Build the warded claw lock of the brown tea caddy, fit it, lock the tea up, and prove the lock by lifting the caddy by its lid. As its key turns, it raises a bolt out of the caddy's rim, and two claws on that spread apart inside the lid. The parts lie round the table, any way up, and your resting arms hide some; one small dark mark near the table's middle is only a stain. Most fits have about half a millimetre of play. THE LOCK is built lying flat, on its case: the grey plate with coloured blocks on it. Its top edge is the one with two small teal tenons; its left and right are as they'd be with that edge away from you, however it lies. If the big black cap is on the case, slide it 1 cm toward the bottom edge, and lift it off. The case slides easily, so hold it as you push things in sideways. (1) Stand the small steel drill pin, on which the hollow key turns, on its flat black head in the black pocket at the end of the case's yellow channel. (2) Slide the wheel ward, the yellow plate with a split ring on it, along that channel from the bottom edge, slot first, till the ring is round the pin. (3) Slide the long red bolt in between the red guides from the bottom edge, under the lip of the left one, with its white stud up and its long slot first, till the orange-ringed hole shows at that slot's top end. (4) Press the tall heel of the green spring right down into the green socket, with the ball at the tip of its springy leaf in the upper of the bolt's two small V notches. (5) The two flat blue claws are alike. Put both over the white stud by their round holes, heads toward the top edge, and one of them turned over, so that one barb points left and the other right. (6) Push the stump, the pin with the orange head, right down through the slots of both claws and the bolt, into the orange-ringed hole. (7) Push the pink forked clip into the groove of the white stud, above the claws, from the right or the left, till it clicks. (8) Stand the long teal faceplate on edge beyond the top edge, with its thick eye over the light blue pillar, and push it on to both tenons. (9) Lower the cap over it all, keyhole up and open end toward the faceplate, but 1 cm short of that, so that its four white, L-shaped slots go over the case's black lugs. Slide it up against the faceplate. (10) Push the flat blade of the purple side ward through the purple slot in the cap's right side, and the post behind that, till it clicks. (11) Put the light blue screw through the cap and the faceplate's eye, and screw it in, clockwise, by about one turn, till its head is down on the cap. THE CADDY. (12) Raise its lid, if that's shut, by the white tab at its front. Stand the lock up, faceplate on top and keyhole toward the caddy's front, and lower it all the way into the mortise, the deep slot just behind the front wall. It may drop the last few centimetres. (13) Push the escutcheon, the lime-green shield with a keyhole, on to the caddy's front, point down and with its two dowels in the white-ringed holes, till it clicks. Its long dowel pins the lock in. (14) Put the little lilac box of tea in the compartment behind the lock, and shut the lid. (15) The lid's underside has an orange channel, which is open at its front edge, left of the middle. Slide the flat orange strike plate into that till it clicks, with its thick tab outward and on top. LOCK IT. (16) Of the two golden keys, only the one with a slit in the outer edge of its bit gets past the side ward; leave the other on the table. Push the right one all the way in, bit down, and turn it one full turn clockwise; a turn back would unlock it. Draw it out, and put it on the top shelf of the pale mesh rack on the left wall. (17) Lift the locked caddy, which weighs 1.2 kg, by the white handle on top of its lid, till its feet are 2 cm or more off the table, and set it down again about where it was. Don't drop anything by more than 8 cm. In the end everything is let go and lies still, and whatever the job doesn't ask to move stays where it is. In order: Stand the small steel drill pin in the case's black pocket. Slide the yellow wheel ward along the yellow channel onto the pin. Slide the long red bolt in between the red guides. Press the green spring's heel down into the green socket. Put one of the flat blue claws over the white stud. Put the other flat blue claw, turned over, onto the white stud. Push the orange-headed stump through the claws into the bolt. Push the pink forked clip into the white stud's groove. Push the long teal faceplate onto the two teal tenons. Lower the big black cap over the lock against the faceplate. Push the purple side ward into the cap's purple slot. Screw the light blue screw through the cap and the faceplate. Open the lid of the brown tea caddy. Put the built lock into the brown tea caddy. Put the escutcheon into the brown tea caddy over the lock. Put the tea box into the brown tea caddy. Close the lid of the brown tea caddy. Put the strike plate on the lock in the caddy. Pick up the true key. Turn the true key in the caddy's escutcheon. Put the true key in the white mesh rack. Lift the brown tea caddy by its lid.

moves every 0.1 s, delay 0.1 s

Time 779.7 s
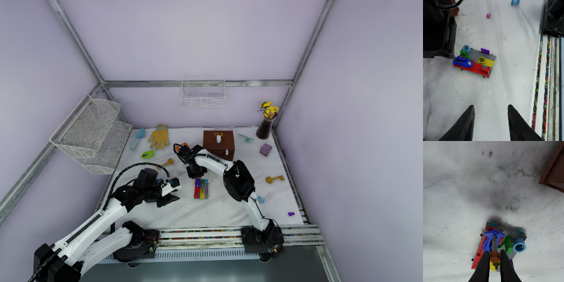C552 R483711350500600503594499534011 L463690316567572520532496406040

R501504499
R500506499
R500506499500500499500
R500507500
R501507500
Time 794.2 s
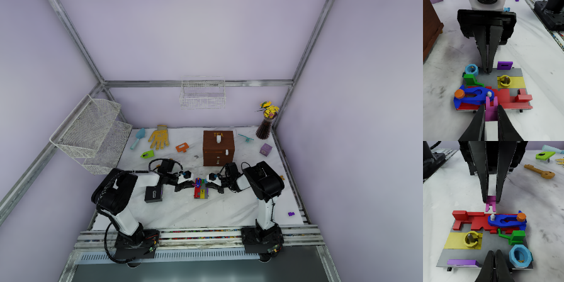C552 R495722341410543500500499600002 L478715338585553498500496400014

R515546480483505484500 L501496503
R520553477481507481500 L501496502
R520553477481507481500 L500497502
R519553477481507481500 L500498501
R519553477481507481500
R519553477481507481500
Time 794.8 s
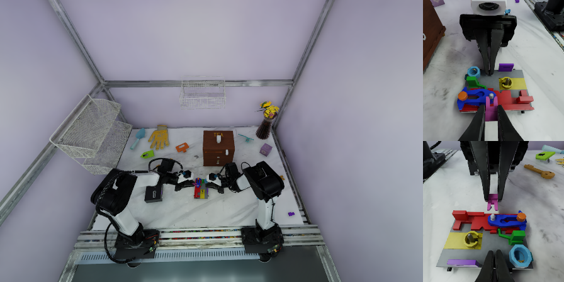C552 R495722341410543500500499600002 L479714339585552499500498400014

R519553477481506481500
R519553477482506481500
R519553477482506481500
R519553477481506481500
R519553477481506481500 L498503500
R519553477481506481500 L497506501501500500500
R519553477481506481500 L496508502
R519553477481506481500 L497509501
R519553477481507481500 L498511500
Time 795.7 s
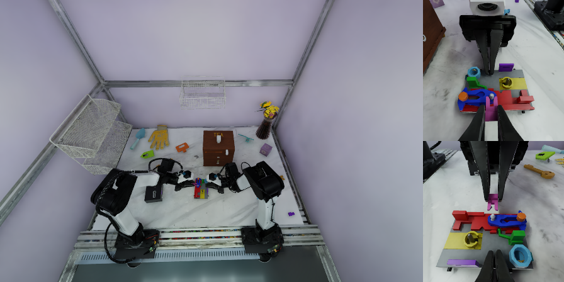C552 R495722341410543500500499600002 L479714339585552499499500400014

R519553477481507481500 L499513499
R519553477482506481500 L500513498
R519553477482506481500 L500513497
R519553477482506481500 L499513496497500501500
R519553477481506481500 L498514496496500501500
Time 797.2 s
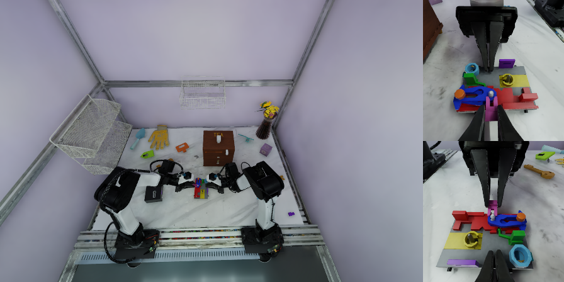C552 R495722341410543500500499600001 L479717339585552498499499400014

R519553477481506481500
R519553477481506481500 L501500501
R519553477481506481500
R519553477481506481500 L502500501
R519553477481506481500 L503500501
R519553477481506481500 L506500501
R519552477482506481500 L508500501500499500500
R519553477481506481500 L509500502
R519553477481506481500 L508501502
R519553477481506481500 L508500501501499499500
R519553477481506481500 L508498501
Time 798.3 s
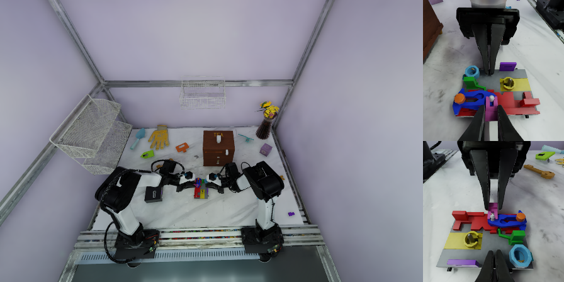C552 R495722341410543500500499600001 L481717339585552499500498400014

R519553477481506481500 L506498501
R519553477482506481500 L504498501
R519553477481506481500 L504498501
R519553477481507481500 L504498501
R519553477481506481500 L503498501
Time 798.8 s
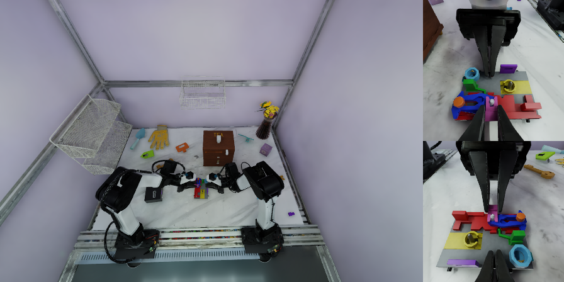C552 R495722341409543500500499600001 L482717339586552499500498400014

R519553477482506481500 L502499501
R519553477482506481500 L501499501
R519553477481507481500
R519553477481506481500
R519553477482506481500
R519553477482506481500
R519553477481506481500
R519553477481506481500
R519553477481506481500 L501499500501501499514
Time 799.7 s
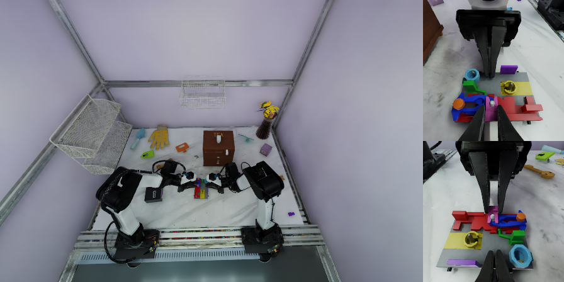C552 R495722341409542500500499600001 L482717339586552500500499400014

R519553477481506481500 L501499500501501499510
R519553477481506481500 L500499500500500500506
R519553477481506481500 L498502499
R519553477481506481500 L497503499
R519553477481506481500 L497503499
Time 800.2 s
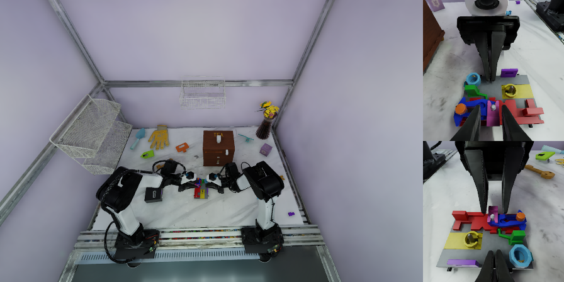C552 R495722341409542500500499600001 L483716340587550500499501400025

R519553477481506481500 L497503499
R519553477481506481500 L498502499
R519553477481506481500 L498502500
R519552477482507481500
R519552477482507481500
R519553477482506481500
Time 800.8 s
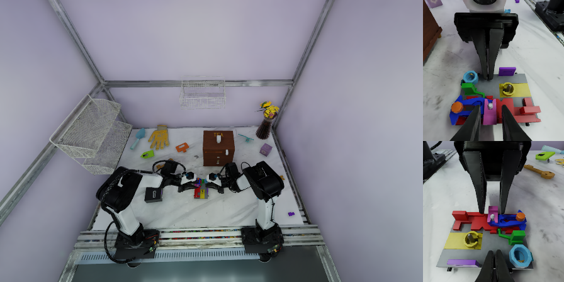C552 R495722341409542500500499600001 L482716339586551499499499400025

R519553477481506481500
R519553477481506481500
R519553477481507481500
R519553477481507481500
R519553477481506481500
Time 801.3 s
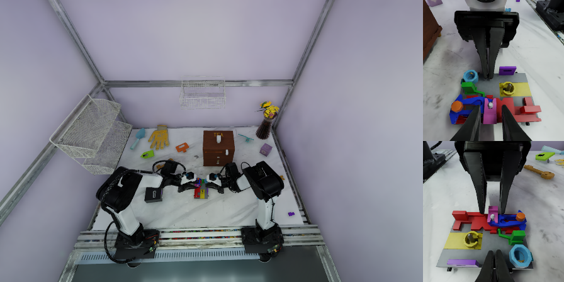C552 R495722341409542501500499600001 L482717339586551499500498400025

R519553477481506480500
R519553477481506480500
R519553477481506480500
R519553477481506480500
R519553477481506480500
R519553477481507480500
R519553477481506480500
R519553477481506480500
R510527489490503490500
R501501501500501500500
R501498500
R501496499
R507480498498500498500
R513464499
R536460511502506496500
R555466520504512494500
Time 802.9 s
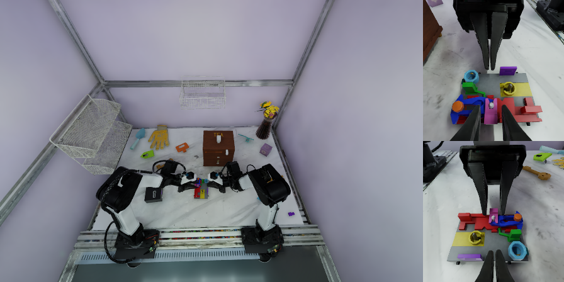C552 R500713342410544504504497600001 L482717339586551499500499400025

R570478524504516492500 L498498501
R573484522503517491500 L496498501
R572484523504516490515 L490493501
R571482524506516490515 L484489501
R568482531506516489509 L483470499501501500500
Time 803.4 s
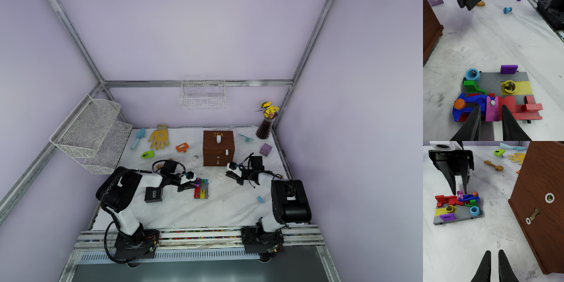C552 R528705354419550530529489595011 L481717340585552500500499400025

R565485536505516489500 L485452497
R559490547504515488500 L496455487508505508500
R556496556503515488500 L503468477513506518500
R554502562501515488500 L507491469517505528494
R555503564501516488500 L507504469520503532494
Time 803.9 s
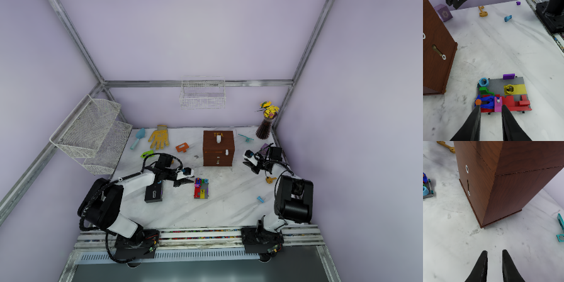C552 R554699372436557552548476584016 L480700339582558505497513401023

R556500566502517488500 L502508477525499532488
R556499568502518487500 L500507484530496531489
R538503569501517482500 L499505488534494527492
R521506570500516477500 L497505489537492525500
R504510567499515472500 L496506492539490521500
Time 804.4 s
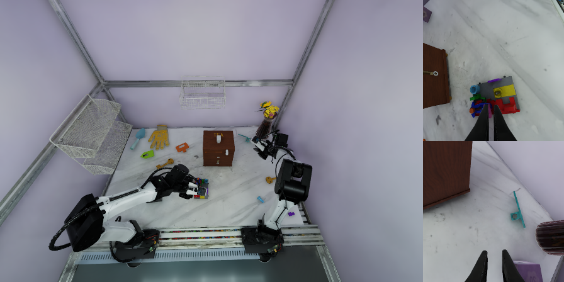C552 R573700398460565564558464573016 L488699325559577523479543412005

R494513566498514469500 L499500495541489516500
R494515564497516467500 L501494499542487509500
R499517561496518466500 L502488502541487504500
R498517548497517466500 L501487507534487500500
R495517535498515465500 L499488510527488498500
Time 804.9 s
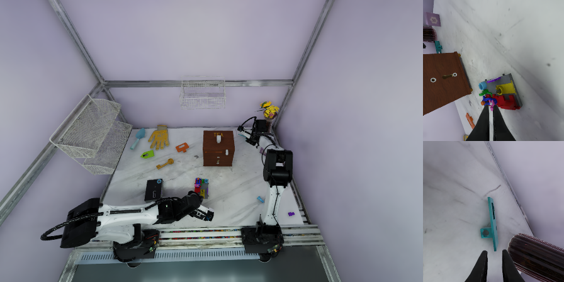C552 R566703424495574567547442567016 L492701315545568558468573439004

R497514519498512471500 L496491512517489498500
R499509513499509476500 L494494511511492498500
R505504507500507485500 L495497508507494499500
R508500506501505490500 L496500505504496499500
R508500505501504494500 L495502503503497500500
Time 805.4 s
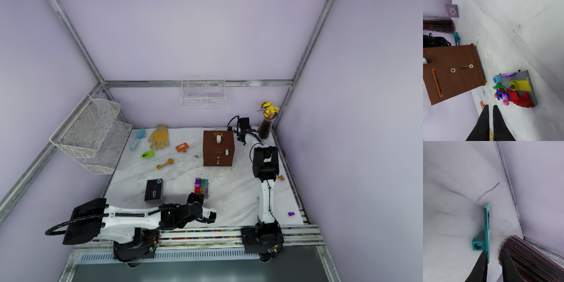C552 R561707430522573565534432565016 L493698318541556572474583450004

R504500506502502496500 L496503502502497500500
R502501507502501498500 L496504502
R501501507 L498503501
R500501507 L499501501
R500501505
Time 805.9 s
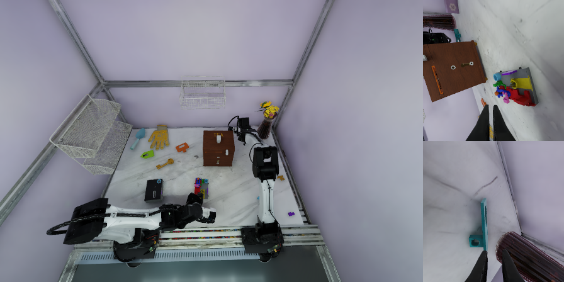C552 R563707430525572565533431564016 L492699318539555574474584452004

R499499504
R499498503
R499498502
R500499502
R500500501
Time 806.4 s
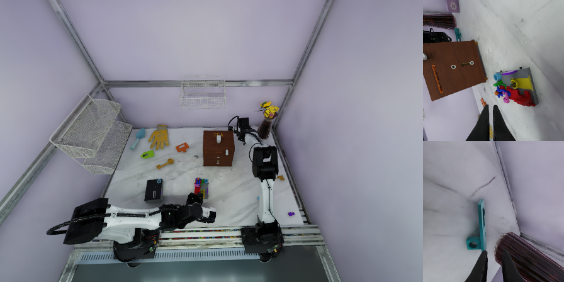C552 R563707431526571566533430563016 L492699318539554574475584452004

hold
hold
hold
R501512499499500500506
R502521499498500501506
R502523499
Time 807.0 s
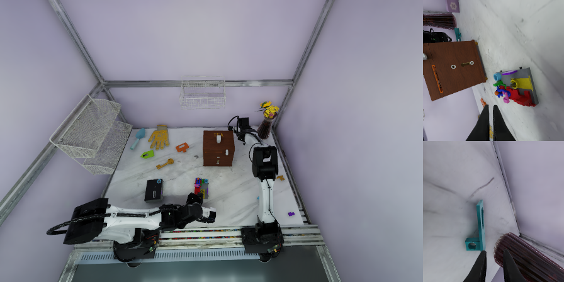C552 R563708432526570566533429562020 L492699318539554574475584452004

R503526499
R504524499
R504523500
R504518498
R503516499
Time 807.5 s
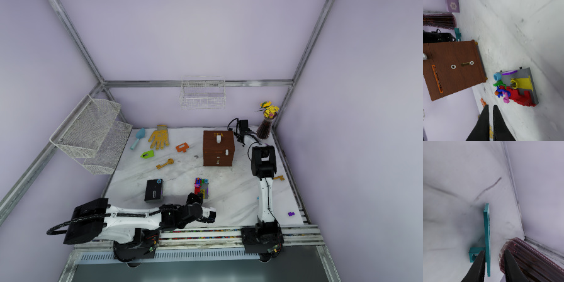C552 R563715434526571566533430563021 L492699318539554574475584452004

R503513500
R503513502
R503512503
R503509504
R503505505
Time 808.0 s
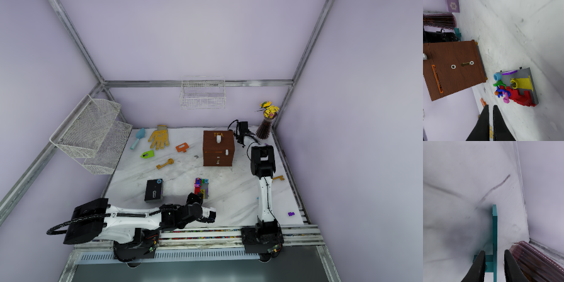C552 R564719434527572564533430564021 L492699318539554574475584452004

R503503504
R502502502
R501501500500500501494
R500501500499499502494
R500501500499499502489
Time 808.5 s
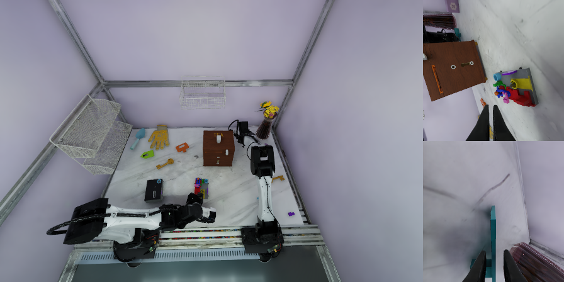C552 R565720435527571565533430563016 L492699318539555574475584451004

R500501500499499502491
R501503498499500501493
R501503498499500501495
R500504497499500500495
R500504497
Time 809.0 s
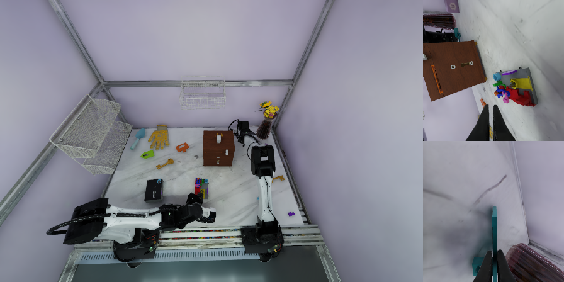C552 R565719436526571565534430563004 L492699318539555574475584451004

R500504497
R500504497498500500504
R500504497
R500503497
R500503497
R500504497
R500504497
R500503497
R500503497
R500503497
R500503497
R500503497
R500503497
R500503497
R500499497
R500495497
R500477489499500502500
R501461480498500503500
R507445461494501513500
R514431450492503523500
R522416447495499523500
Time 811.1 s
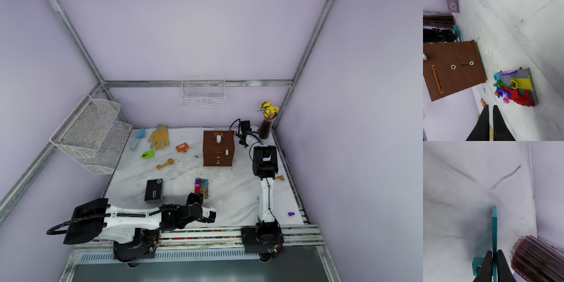C552 R566716426522580556538441571004 L492699318539555574475584451004

R526409447498493520500
R520415441499487515500
R511425438499482511500
R487442432502484506500
R468453428505487502500
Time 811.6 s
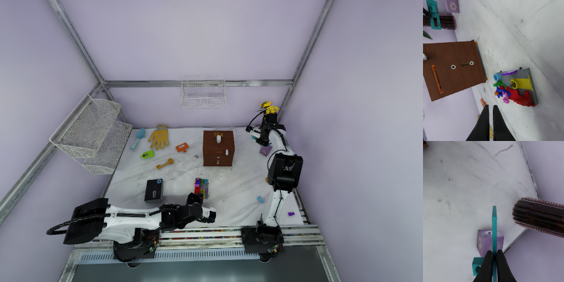C552 R581689399501589546546459579004 L492699318539555574475584451004

R453460427509490499500
R450457434513492497500
R455457439516495496500
R461459441516499495500
R465463439515502495500
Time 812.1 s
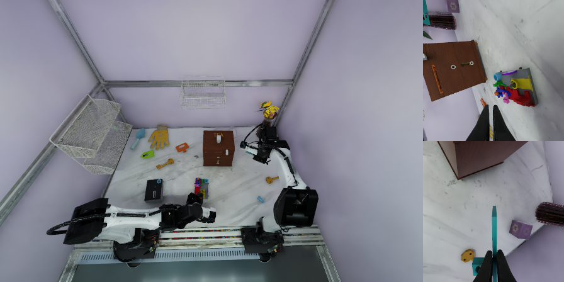C552 R563681368496589546536458583004 L492699318539555574475584451004

R466466438514504496500
R458475453508502497500
R451485469502500499500
R441502497493497500500 L502511505
R434511516489496502500 L504521510
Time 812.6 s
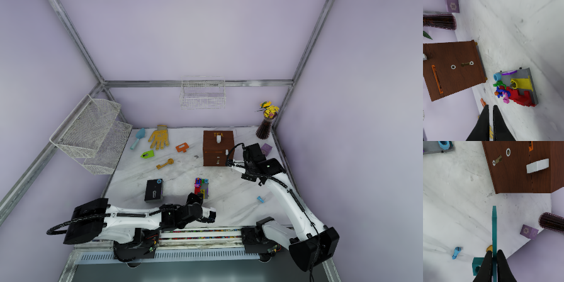C552 R542676343495588546525456586004 L492699318539555574475584451004

R429516527489495503500 L509539517
R425520529489493504500 L511552523
R423524526489492505500 L510548519
R421528525489491506500 L510533514501502496500
R422533523489491505500 L510514507502502493500
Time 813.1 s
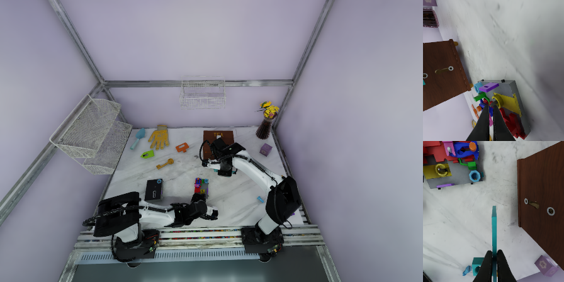C552 R513693351498598517511483598004 L494719325535559573470581450004

R423537521488491505500 L507508505502501493500
R435537517491492505500 L502509502502501495500
R447537511493494504500 L497512501
R467525504497497505500 L496510501
R477515504501498506500 L496507501
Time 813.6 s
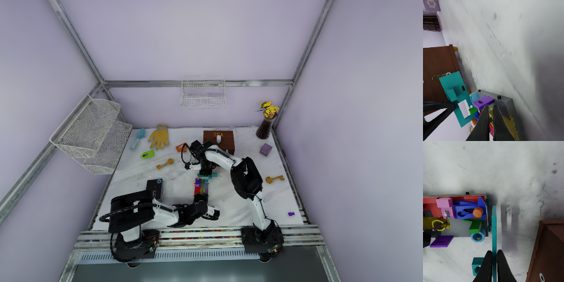C552 R494713355499600500502500600004 L497721326539555573473583452004

R483503505504500507500 L494507500500500500500
R485500506505500507500 L492509499499500502500
R486500505505500506500 L489514498498500504500
R486500505504500506500 L486517497497500506500
R486500505504500506500 L483522495496501508500
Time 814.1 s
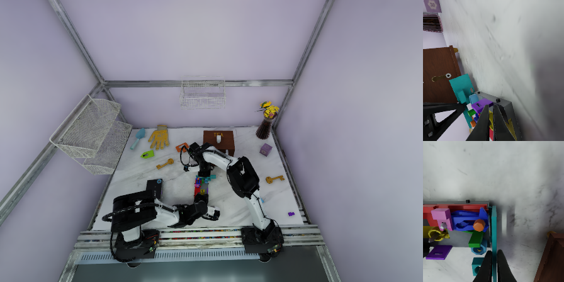C552 R492716354499600498502502600004 L498722326540555573474584452004

R486500505504500506500 L479526493495501510500
R487500505504500505500 L475532490493502513500
R487500504504499505500 L469539488492502516500
R487499505504499505500 L469538488492502516500
R487499505504499505500 L470537488492502516500
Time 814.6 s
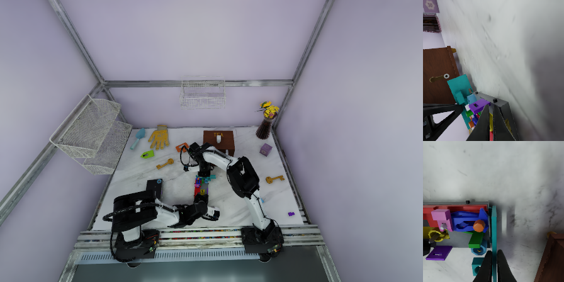C552 R492716354499600498502502600004 L497723325540555573473583451004

R487499505504499505500 L470537488492502516500
R487499505504499505500 L470537488492502516500
R488499504504499505500 L470537488492502516500
R490499504504500504500 L470537488492502516500
R492499503503500503500 L470536489493502516500
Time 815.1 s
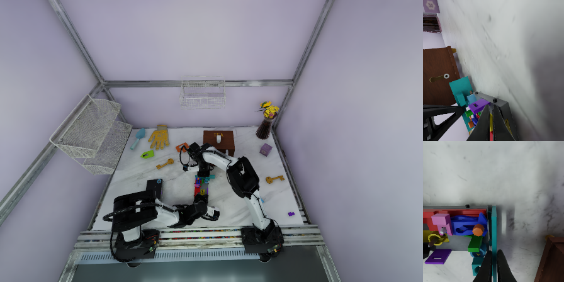C552 R491716355497600499502501600004 L497723325541555573474583451004

R493498503503500503500 L471536489493502516500
R493498503503500502500 L471536489493501517500
R494498503503500502500 L471536489492501517500
R494498503503500502500 L471536489492501517500
R495498503 L471536489492501517500
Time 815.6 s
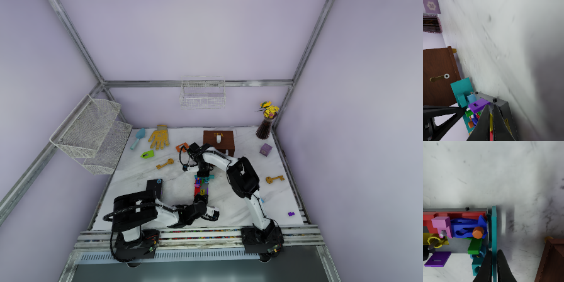C552 R490716355496600499502501600004 L497723325541555573474584452004

R496498502 L471536489492501517500
R497498502 L471536489492501517500
R497498502 L471536489492501517500
R496496503 L471536489492501517500
R496494504502499502500 L471536489492501517500
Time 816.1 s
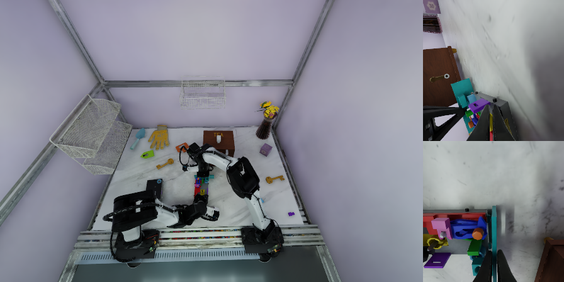C552 R490716355495600500502500600004 L497723325541555573474584452004

R495495504502499504500 L471536489492501517500
R495495504503498505500 L471536489492501517500
R495495503503498505500 L471536489492501517500
R496495503502498505500 L471536489492501517500
R496494503502498504500 L471536489492501517500
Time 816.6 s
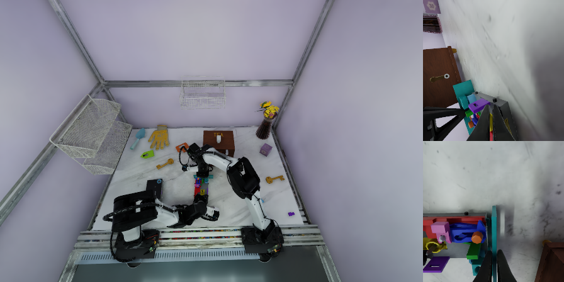C552 R489717355493600501501499600004 L497723325541555573474584452004

R497494502501498503500 L471536489492501517500
R498494502501499503500 L471536489492501517500
R499494502 L471536489492501517500
R500494502 L471536489492501517500
R499494502 L471536489492501517500
